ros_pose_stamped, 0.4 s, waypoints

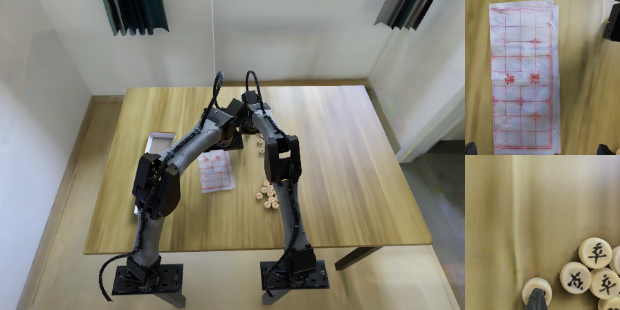R 583 -123 24, 40 2 -92, 0 -100 -3, 0. L 410 -6 156, 39 4 -92, 10 -99 0, 92. Camera -157 -13 932, 56 -3 -83, -3 -100 2
right_pose: {position: {x: 0.5828, y: -0.1226, z: 0.0241}, orientation: {x: -0.979, y: 0.004, z: -0.203, w: 0.013}}
right_gripper: {position: 0.0000}
left_pose: {position: {x: 0.4095, y: -0.0058, z: 0.1558}, orientation: {x: -0.979, y: -0.050, z: -0.198, w: 0.013}}
left_gripper: {position: 0.0921}

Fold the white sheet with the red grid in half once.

right_pose: {position: {x: 0.5638, y: -0.1540, z: 0.0181}, orientation: {x: -0.986, y: 0.004, z: -0.167, w: -0.001}}
right_gripper: {position: 0.0002}
left_pose: {position: {x: 0.4090, y: -0.0056, z: 0.1554}, orientation: {x: -0.979, y: -0.051, z: -0.199, w: 0.014}}
left_gripper: {position: 0.0931}
